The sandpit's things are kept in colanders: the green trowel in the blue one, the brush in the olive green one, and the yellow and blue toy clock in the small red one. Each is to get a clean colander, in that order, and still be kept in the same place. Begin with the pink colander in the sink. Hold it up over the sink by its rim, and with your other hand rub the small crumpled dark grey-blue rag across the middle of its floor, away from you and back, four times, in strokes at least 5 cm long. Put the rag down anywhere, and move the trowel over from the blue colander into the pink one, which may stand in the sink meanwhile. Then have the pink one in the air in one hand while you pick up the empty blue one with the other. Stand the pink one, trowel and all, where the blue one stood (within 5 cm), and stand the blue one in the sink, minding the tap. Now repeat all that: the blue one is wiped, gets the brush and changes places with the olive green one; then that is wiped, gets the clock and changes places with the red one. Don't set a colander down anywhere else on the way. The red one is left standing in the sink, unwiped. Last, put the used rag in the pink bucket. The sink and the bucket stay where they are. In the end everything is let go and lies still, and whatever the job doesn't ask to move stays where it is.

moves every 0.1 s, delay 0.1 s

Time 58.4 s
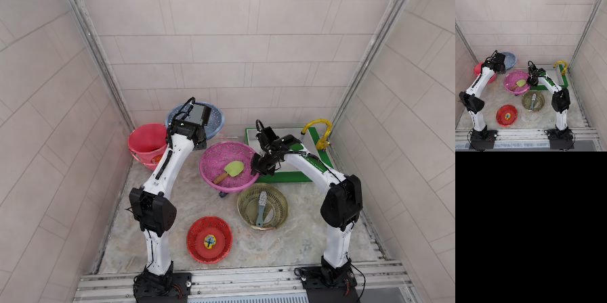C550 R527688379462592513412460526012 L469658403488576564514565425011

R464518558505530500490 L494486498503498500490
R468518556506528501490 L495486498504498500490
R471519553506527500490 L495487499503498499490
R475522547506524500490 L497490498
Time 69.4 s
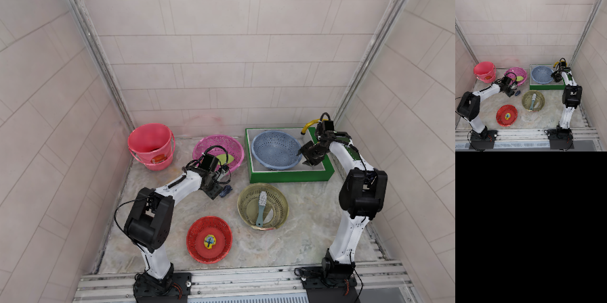C550 R590695405473590534443457570044 L484712373517592534429488569064

L503495501
L503495501
L503495500
L502495501
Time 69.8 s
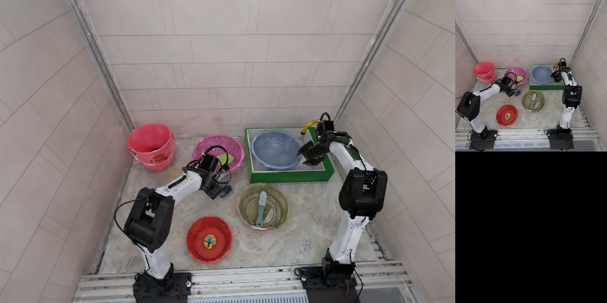C550 R590695405473590534443457570044 L484712373517592535429487569064

L501495500
L500495501
L500495500
L500495501
L500496500
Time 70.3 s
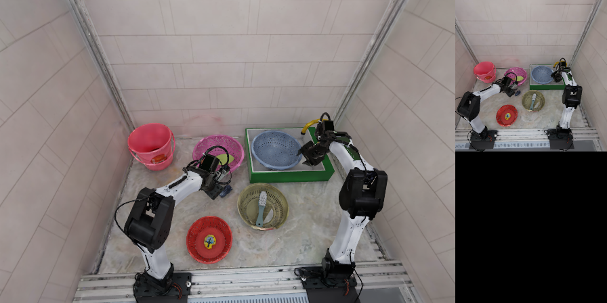C550 R590695405473590534443457570044 L485712373517592535429487569064

L501496500
hold
hold
hold
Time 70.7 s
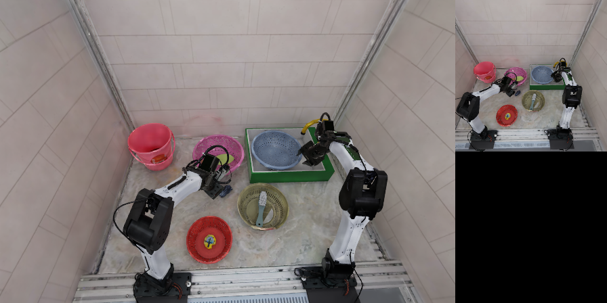C550 R590695405473590534443457570044 L485711373518592536429487569064

hold
R500502501500497500500 L504501501
R499505502499495499500 L509503501
R498513504499492499500 L519505502
R496520507499490500500 L526508504
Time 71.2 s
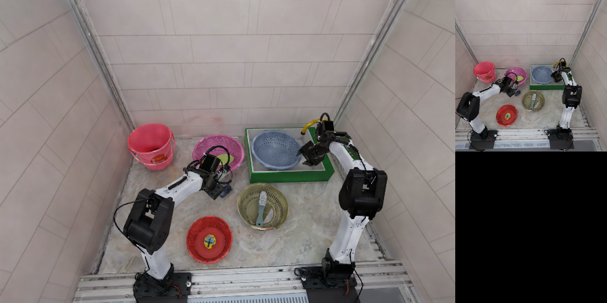C550 R590696405473590533441457569044 L486711372518592536429487569064

R492526510500490500500 L531516508
R490529513502492500500 L531523511
R488527516503495500500 L523530512
R488526515503497501500 L516532513
